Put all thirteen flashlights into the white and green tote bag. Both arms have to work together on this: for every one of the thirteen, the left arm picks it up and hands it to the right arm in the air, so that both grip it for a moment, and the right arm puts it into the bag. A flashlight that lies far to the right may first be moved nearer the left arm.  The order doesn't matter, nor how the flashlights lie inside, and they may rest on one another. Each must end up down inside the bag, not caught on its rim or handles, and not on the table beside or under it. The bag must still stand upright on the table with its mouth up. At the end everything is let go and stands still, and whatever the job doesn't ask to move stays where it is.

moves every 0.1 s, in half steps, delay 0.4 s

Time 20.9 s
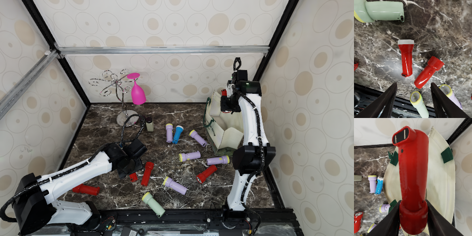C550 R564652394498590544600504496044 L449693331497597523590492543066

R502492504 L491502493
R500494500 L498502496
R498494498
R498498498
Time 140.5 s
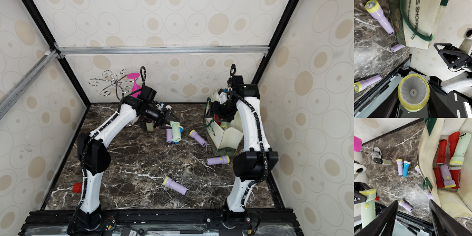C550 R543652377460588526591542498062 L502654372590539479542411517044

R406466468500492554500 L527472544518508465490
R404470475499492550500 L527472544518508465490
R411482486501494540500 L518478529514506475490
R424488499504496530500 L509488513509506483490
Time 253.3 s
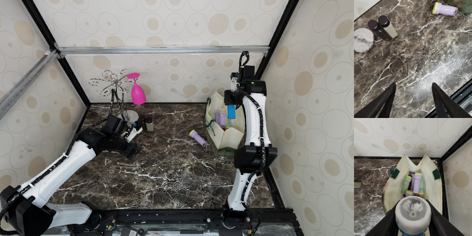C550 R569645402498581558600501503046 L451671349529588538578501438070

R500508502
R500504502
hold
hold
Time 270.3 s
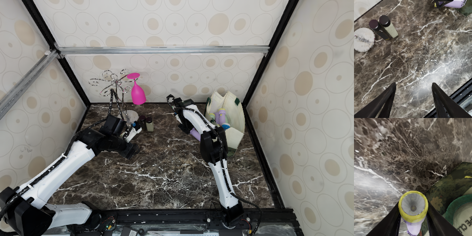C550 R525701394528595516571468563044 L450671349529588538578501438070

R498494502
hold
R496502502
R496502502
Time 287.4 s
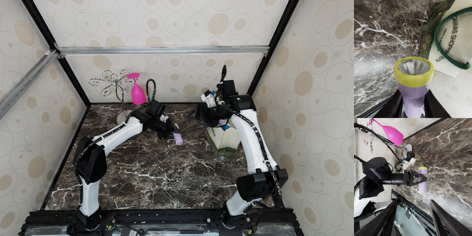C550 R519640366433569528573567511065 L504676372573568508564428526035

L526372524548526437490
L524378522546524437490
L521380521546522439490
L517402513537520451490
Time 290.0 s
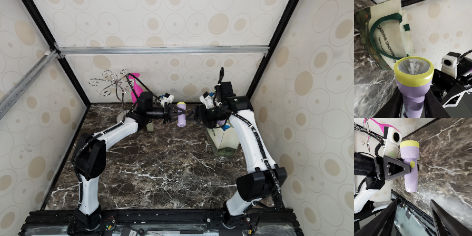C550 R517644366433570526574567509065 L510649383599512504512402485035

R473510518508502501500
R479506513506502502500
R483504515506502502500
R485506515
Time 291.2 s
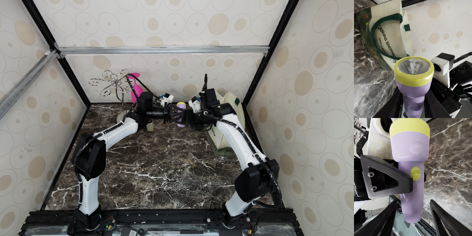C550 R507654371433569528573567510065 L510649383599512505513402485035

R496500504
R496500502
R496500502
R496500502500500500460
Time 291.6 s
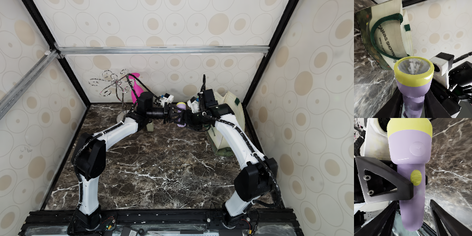C550 R505655372433569528573567510065 L510649383599512505513402485035

R498500502500500500460
R500500502500500500475
R500500500500500500486
R500500500500500500487
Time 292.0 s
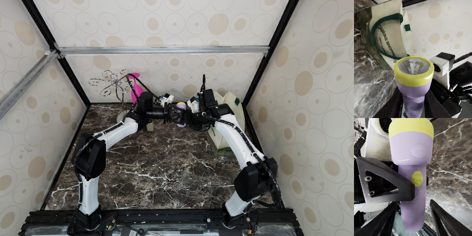C550 R505655372433569529573567510055 L510649383599512505513402485035

R500500500500500500487
hold
hold
hold
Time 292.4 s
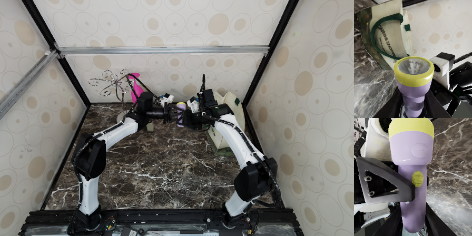C550 R505655372433569529573567510034 L510649383599512505513402485035

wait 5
L500498498500500500515
L500498498500500500515
L500498498500500500512
hold
R500494498
R500496498
R523492508501502492490 L494498498500500500521
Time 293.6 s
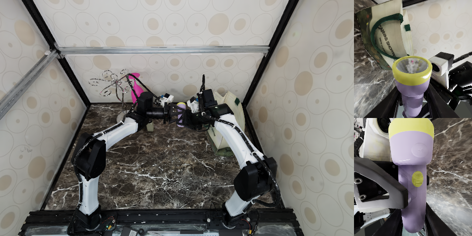C550 R505655372433569529574567510034 L510649383599512505513402485049

R543490519503504486490 L488496499500500500521
R564484530504506478490 L478496498500500500510
R581482535506508472490 L472494500
R586484532506508470490 L466494498
R588488526504506468490 L468494498
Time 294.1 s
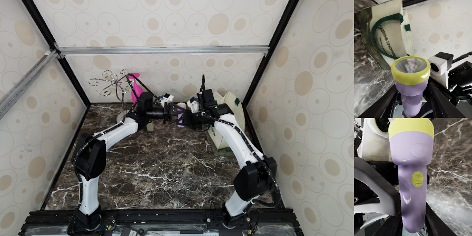C550 R506655372434570528575566509034 L510649383599512505513402485065

R588494524502506466490 L470496494
R588496526502506466490 L471498492
R588500524502506466490 L469500492
R588500524502506466490 L469500492502506502500
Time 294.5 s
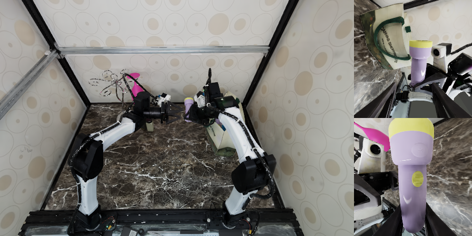C550 R516652379444576534582557507034 L506648383599512506513402486070

R590502524502506466490 L469498492502506502500
R590502526502506466490 L469500492
R590504526502506466490 L469500490
R590506526502506466490 L469502490
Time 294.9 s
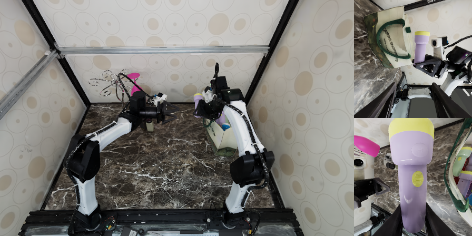C550 R528651384458583537590544505034 L502648383599512507513402486070

R590508526504508466490 L469502492
R590508526504508468490 L469502492
R567504517502506476490 L479502491
R562502520504504478490 L481502491
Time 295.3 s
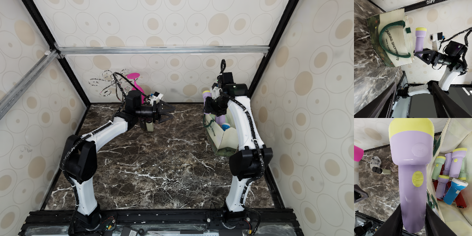C550 R540652390472587540595530501034 L497647383599512506513402486070

R557502518504504478490 L483502491
R558500520504504478490 L481502491
R547498519505504484490 L483502493
R541496519505504486490 L485502493
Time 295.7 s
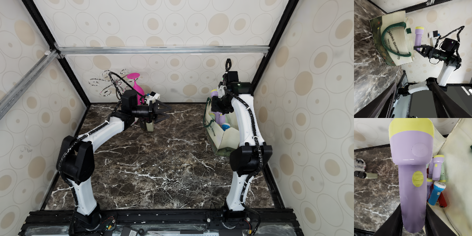C550 R551654393485590542598517498034 L493646383599512506513402485070

R537494517505504486490 L487504493
R537492517507504487490 L487504493
R537492517507504487490 L488504495
R535494518507504489490 L490502495
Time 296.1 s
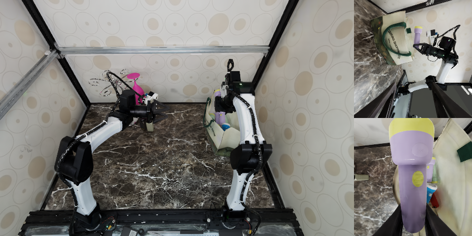C550 R557655395492590542599510497034 L491646383599512506513402485070

R533496518505504490490 L489502493
R533496518505502490490 L489502493
R529498516503502490490 L491502493
R525494514505502492490 L494502494
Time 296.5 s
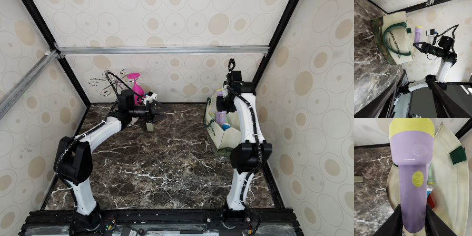C550 R560655397497590543600505496034 L490646383599513506513402485070

R521488511506502494490 L494504494
R517488509506502496490 L496504494
R517488509506502496490 L496504496
R517488509506502496490 L498502496
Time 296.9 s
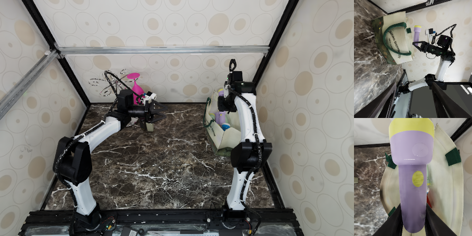C550 R563657398500590543600502495034 L489646382599513506513402485070

R515490507506502496490
R508492505
R502498502
hold
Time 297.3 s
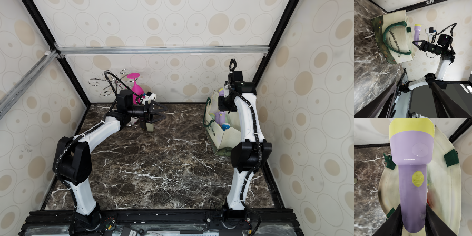C550 R564656398501590544600501495034 L488646382599513505513402485070

hold
hold
hold
hold
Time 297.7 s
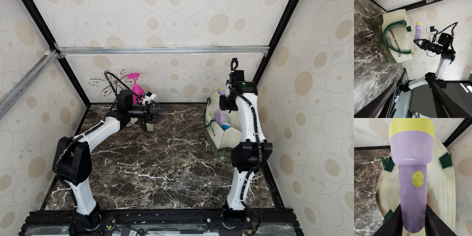C550 R565655399503589546600500495034 L488646382599513504513402485070

R496524504498500502490
R493546511496500504490
R491568517494500506490
R489568521497500508490
R488566527497500508490
R486570531495500510490
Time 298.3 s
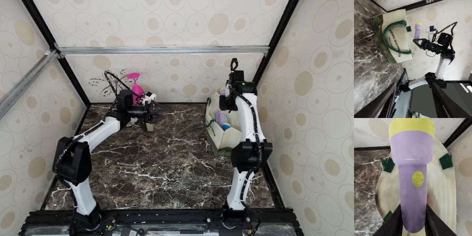C550 R566658400503589545600500495034 L488646382599513504513402485070

R484578531493500513490
R482592527487500513490
R482596523489502513490
R482592525491502513490
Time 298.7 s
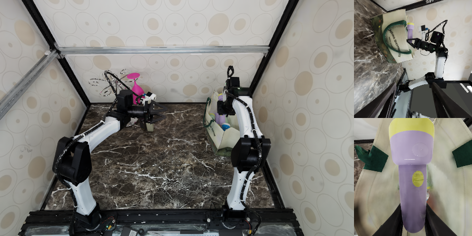C550 R565668402502591541600500495034 L488646382599513504513402485070

R482588523497502512490
R482584527503500514490
R484574523503500514490
R484560523505500512490
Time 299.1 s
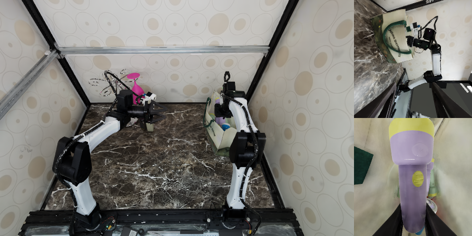C550 R564681406500593537600503495034 L488646382599513504513402485070

R487536521505502510490
R489522511503502508490
R490516505501502508490
R490518499497500508490
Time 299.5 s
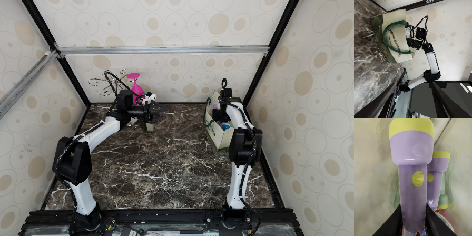C550 R563693408497593536600506495034 L488646382599513504513402485070

R490518495494500506514
R492516495494500506511
R494516494494502506508
R494516494494500504500
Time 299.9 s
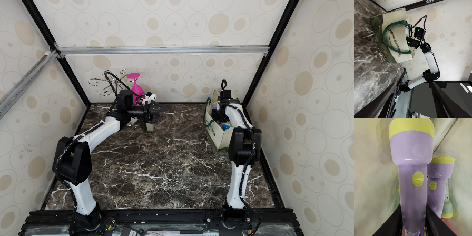C550 R563694411496592540600507495034 L488646382599513504513402485070

R496514494
R496510494
R495510492
R495510492
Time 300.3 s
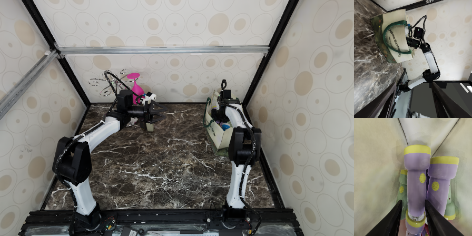C550 R562695411494592540599509494045 L488646382599513504513402485070

R497478486498500500500
R498444478498500498500
R502402466500500494500
R507360457503500492500
R514330447509502489500
R515354455511502489500
R518348445513502487500
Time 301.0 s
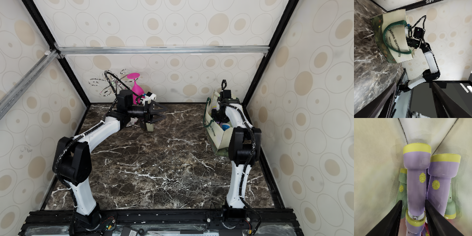C550 R562694410494592537599509494045 L488646382599513504513402485070

R523354432511502485500
R526346418509502483500
R523372432509502483530
R525366424511500483530
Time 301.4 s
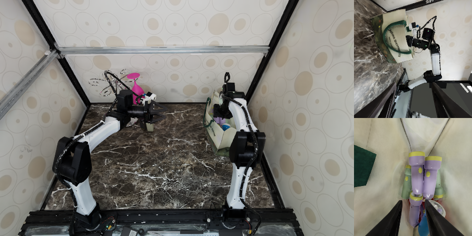C550 R562679405494592538599509494045 L488646382599513504513402485070

R528368414509500481516
R527394428507500483500
R524416446509502485500
R523446460507502487500
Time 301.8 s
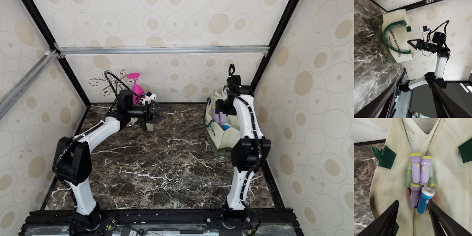C550 R562663398495592539600508494067 L488646382599513504513402485070

R522460472507502487500
R521460479509502487500
R521460481509502487500
R517462483509502489500
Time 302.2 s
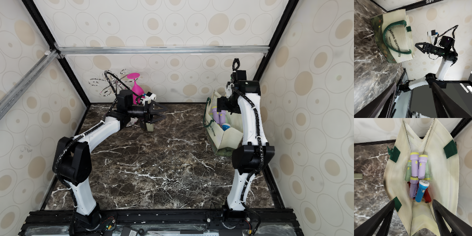C550 R563653392497592540600506495075 L488646382599513504513402485070

R513472489508502493500
R508484495
R502496502
R500502504
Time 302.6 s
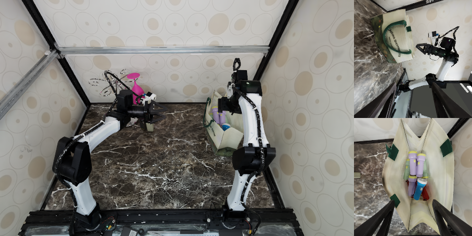C550 R564651389500591540600502495075 L488646382599513504513402485070

R498502504
R498502504
R498502504
R498502504
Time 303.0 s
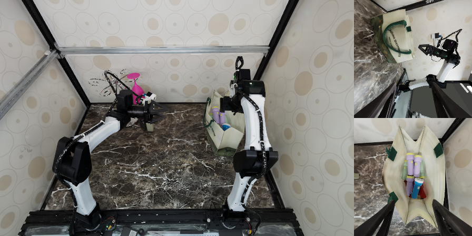C550 R566648388503590543600500494075 L488646382599513504513402485070

R498502504
R498504504
R498504504
R498506504
R498504504
R498504504
R498504504
R498506502
R498506502
R500506502
R500506502
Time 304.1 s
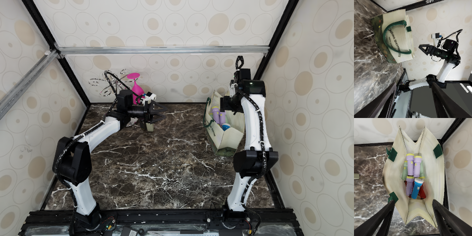C550 R566647388503590544600500494075 L488646382599513504513402485070

R500504500
hold
hold
hold
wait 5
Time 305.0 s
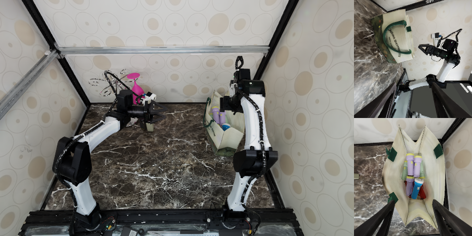C550 R566648388503590543600500494075 L488646382599513504513402485070

hold
hold
hold
hold
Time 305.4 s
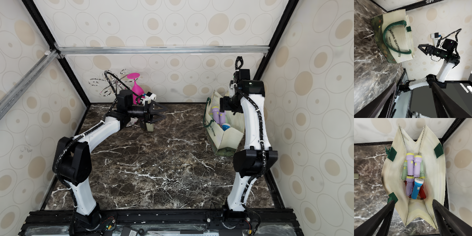C550 R566648389503590543600500494075 L488646382599513504513402485070

done
